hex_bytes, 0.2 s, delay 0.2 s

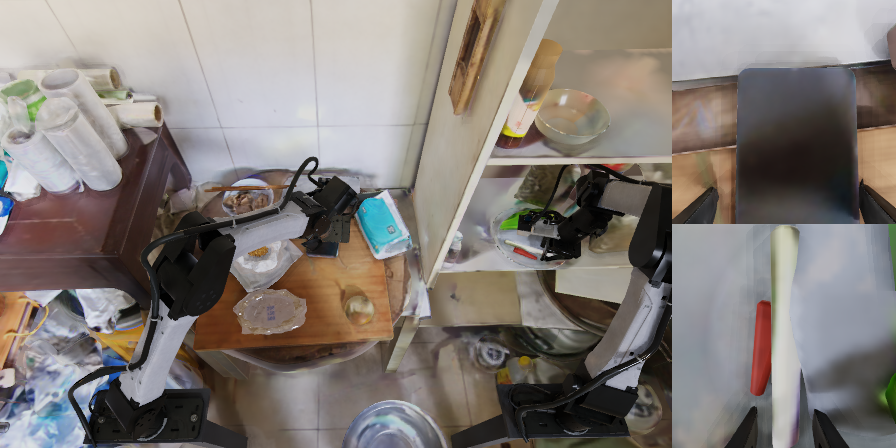R 515 870 483, -17 99 4, 32 2 95, 34. L -48 824 528, 2 88 48, 100 2 -8, 91. Camera 842, -1 84 55, 100 2 0

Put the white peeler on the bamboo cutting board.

8008008007EF7FB801A0F7EB80181E800800800000
